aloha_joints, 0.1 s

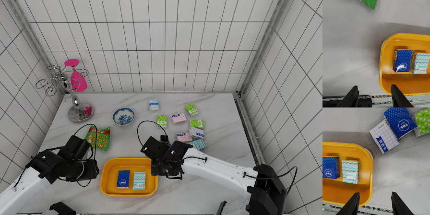R joints 58 82 64 -56 8 55, 182 -62 136, 27 16 -95, 5 -99 -15, 49. L joints -28 53 47 -66 -1 -34, 164 221 138, 27 -13 -95, 9 -98 16, 49. Camera -123 -68 878, 65 1 -76, 0 -100 -1
[-0.480, 0.923, 0.821, -1.160, -0.011, -0.600, 0.53, 1.010, 1.433, 1.116, -0.972, 0.142, 0.960, 0.53]

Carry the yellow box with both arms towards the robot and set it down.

[-0.465, 0.921, 0.846, -1.208, 0.004, -0.544, 0.53, 1.002, 1.417, 1.139, -1.038, 0.125, 0.949, 0.53]
